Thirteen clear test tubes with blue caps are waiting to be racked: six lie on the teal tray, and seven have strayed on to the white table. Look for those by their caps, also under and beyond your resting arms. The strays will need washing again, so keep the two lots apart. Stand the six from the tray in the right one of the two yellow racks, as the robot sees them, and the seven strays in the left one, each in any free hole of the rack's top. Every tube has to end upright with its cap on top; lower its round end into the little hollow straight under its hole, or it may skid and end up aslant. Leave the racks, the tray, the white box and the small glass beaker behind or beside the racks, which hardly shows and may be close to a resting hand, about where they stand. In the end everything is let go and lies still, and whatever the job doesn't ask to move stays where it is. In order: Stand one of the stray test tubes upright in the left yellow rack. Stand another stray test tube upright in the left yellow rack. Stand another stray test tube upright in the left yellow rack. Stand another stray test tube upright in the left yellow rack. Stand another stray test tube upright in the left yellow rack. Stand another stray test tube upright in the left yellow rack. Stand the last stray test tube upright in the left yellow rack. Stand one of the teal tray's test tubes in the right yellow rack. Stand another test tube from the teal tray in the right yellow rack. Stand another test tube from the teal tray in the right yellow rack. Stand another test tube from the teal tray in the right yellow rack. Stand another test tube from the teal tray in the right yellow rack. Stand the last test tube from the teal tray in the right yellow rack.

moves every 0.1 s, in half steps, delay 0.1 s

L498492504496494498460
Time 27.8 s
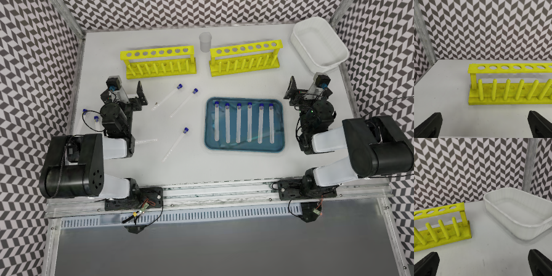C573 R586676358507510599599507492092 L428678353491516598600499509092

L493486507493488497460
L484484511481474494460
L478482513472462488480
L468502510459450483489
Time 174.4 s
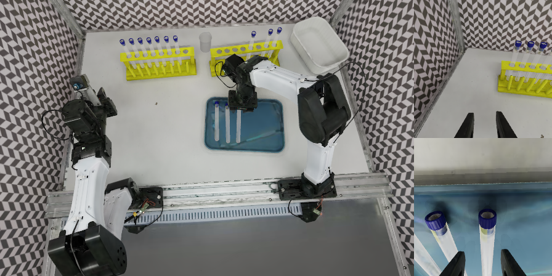C573 R530705338496599488600503494038 L412662338477534591597500525025

R505526494492498496500
R505524494494498495500
R505520494495498496500
R503512498
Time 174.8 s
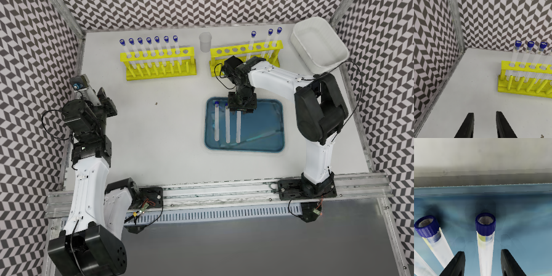C573 R530708337498599486600501494038 L412662338477534591597500525025

R502504499
hold
hold
R502500499499500498462
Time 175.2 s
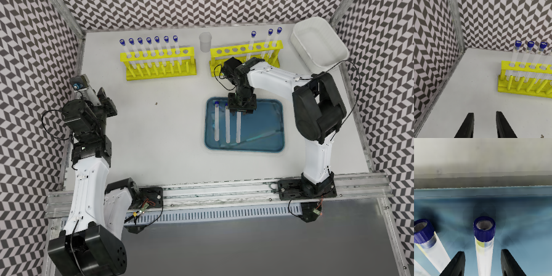C573 R530708337499599485600501495038 L412662338477534591597500525025

R502500499499502498462
R502500499499502498482
R501500502500502500486
R501478504503500500486
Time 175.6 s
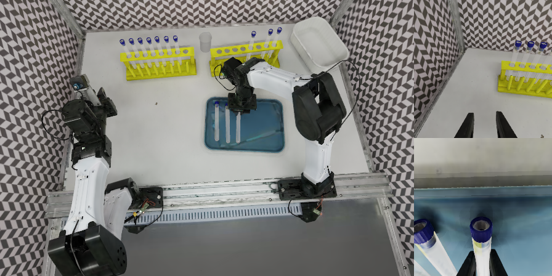C573 R530708337499599485600501495015 L412662338477534591597500525025

R499458508506500501486
R501418519516500501490
R503382529526498502490
R504352565555494505490
R504336597579490508490
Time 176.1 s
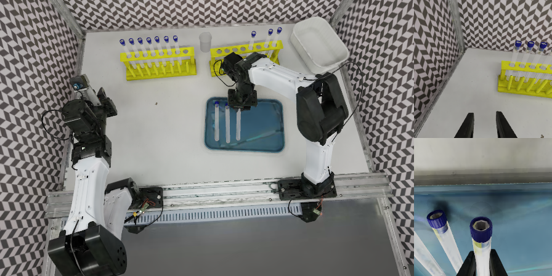C573 R530698341498600492600502496015 L412662338477534591597500525025

R507336622602488509490
R507344639616490509490
R514354639623492509490
R517356639626494509490
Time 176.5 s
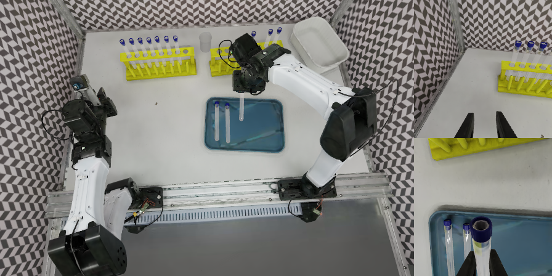C573 R531678355492592537600507505015 L412662338477534591597500525025

R521350634625494510490
R520338633625496515490
R524340622619496517490
R524344610615496517490
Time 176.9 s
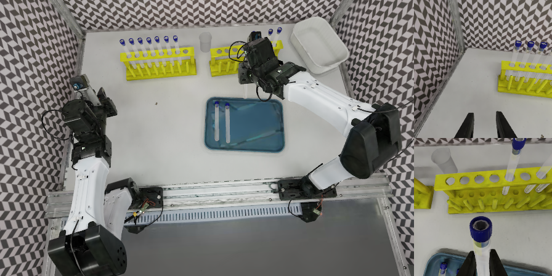C573 R535668370486565575599505514015 L412662338477534591597500525025

R522350594606494516490
R523352582602492516490
R514366576586492515490
R503392571571490511490
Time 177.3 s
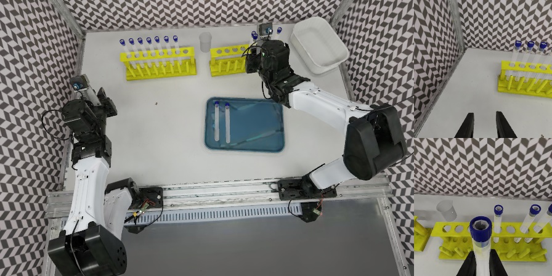C573 R540658382482532593598502519015 L412662338477534591597500525025

R490432556546492507490
R487458541529492504490
R490452527523494506490
R495438518523498508490
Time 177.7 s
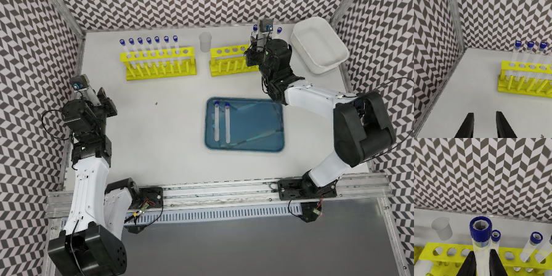C573 R538660389479525594597498523015 L412662338477534591597500525025

R499432513522500511490
R501434512521500509490
R502436510521500509490
R501438509521500509490
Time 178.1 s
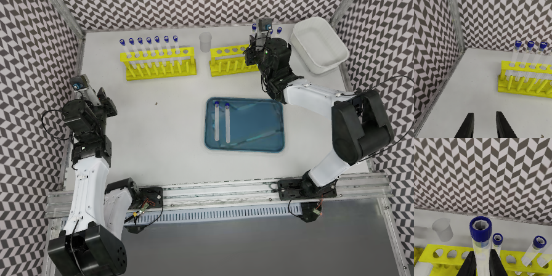C573 R538659389478523595597498523015 L412662338477534591597500525025

R503442508519500509490
R501454504515500507490
R501466502511500505490
R502478499507500503490
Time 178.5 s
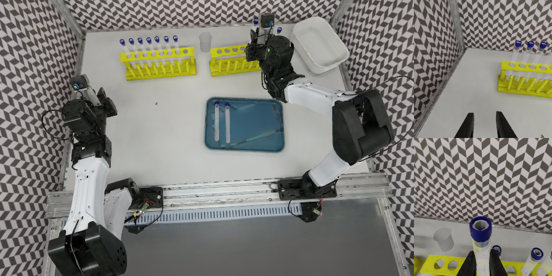C573 R538654391478516596597499523015 L412662338477534591597500525025

R500486497
R500492497
R503494498
R502496499
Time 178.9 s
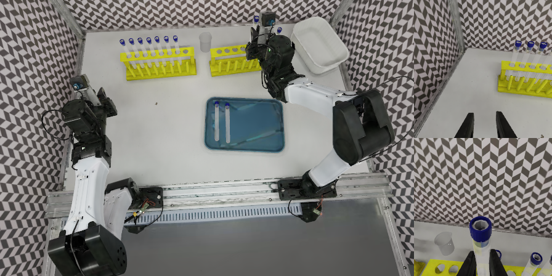C573 R538652391478515596597500523015 L412662338477534591597500525025

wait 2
R500506500
R500504500
R500504500
R500504500
R500504500
R500504500
R500504500
R492508513
R483508529
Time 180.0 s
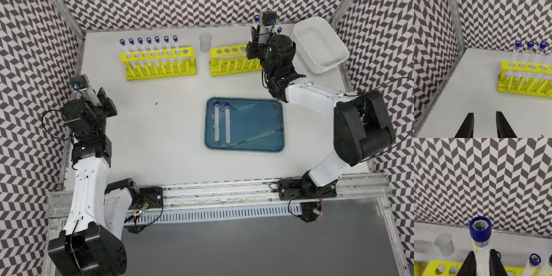C573 R538651391478514596597500523015 L412662338477534591597500525025

R476518546
R471540557
R480574538492500496490
R493586515490500497490
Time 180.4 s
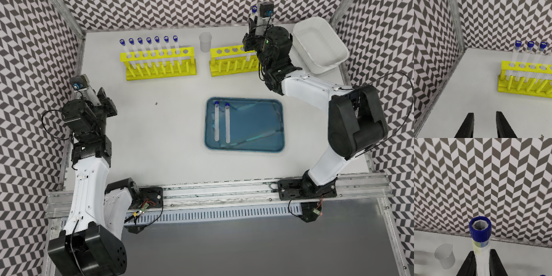C573 R535651398477512597597500523015 L412662338477534591597500525025

R498584501493500497490
R500582497
R498590501
R498598501
